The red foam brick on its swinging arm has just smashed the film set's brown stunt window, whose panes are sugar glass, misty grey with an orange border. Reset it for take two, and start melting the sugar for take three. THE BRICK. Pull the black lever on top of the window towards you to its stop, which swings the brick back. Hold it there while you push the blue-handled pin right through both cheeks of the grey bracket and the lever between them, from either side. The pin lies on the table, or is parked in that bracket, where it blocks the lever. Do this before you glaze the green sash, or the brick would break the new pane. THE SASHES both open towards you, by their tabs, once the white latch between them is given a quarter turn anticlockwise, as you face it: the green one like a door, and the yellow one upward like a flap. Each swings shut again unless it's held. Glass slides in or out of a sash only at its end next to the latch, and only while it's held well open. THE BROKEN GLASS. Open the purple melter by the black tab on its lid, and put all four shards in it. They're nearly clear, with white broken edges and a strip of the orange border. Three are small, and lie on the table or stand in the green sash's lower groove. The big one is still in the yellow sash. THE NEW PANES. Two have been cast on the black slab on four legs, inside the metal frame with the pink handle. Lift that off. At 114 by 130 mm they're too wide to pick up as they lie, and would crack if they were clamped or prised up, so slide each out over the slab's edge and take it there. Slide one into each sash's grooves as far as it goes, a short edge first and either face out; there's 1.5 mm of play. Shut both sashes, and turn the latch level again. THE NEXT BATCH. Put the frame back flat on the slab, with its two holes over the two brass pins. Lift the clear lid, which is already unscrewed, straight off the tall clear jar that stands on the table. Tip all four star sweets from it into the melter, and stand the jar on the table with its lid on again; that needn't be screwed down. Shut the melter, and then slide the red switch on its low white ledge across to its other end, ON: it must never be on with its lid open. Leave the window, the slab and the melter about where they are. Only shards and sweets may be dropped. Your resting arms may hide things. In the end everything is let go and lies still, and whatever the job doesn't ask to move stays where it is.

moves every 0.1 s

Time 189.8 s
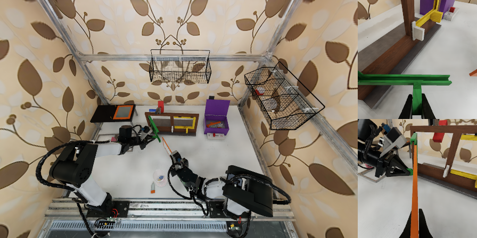C551 R489671324447516583585500553004 L461685360576547544550500413010

R494500502 L501500497
R494500502 L501500497
R494500502 L501500497
R494500502 L501500497
R495501502 L501500497
R498503501 L501500497
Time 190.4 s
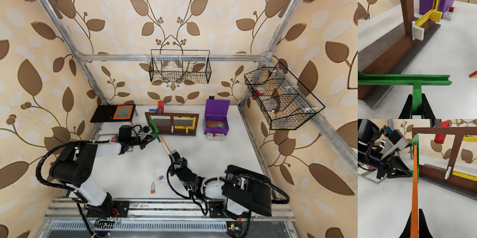C551 R487671325447516583584500554004 L460685360577547543549500413010

R500503501 L501500497
R500503501 L501500497
R501503501 L501500497
R500503501 L501500498
R500502501 L501500498
L501500498
L501500498
L501500498
R497501503 L501500498
R494500505500502499497 L500500499500500500500
R495500504
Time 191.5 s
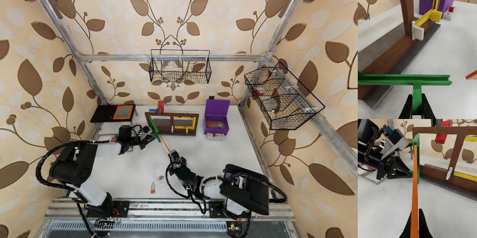C551 R486670326446515583584501554004 L460685360577547543549500413010

R496501504
R497503504499503498497
R497504504499504497497
R497504504499504498497
R498504505499505498497
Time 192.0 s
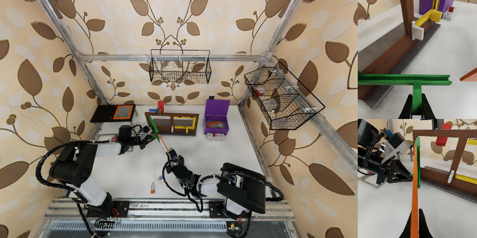C551 R483670328448515584585501553004 L460685360577547543549500413010

R498505505499505498497
R500504503499504498497
R502504501499503498497
R503504499499502498497
R502504499
